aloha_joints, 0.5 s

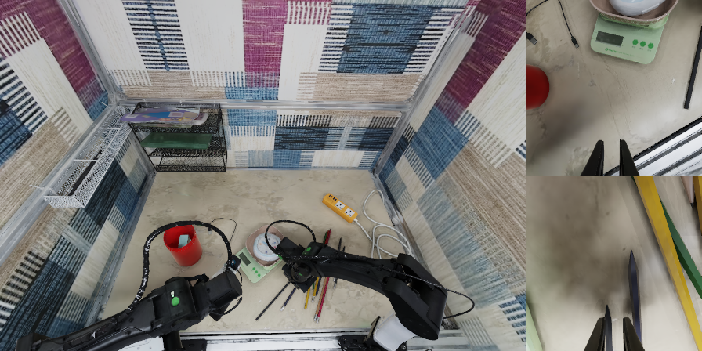R joints 50 96 56 -44 3 97, 201 -83 24, 11 5 -99, -73 -68 -11, 16. L joints -66 53 50 -67 -21 -24, 133 159 157, 45 -15 -88, -57 -81 -16, 12. Camera -70 57 872, 67 -4 -74, -3 -100 2
[-1.145, 0.918, 0.874, -1.171, -0.365, -0.426, 0.14, 0.875, 1.670, 0.975, -0.765, 0.058, 1.692, 0.18]

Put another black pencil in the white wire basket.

[-1.367, 1.176, 0.695, -0.771, -0.204, -0.517, 0.20, 0.716, 1.233, 0.983, -1.081, 0.364, 1.326, 0.25]
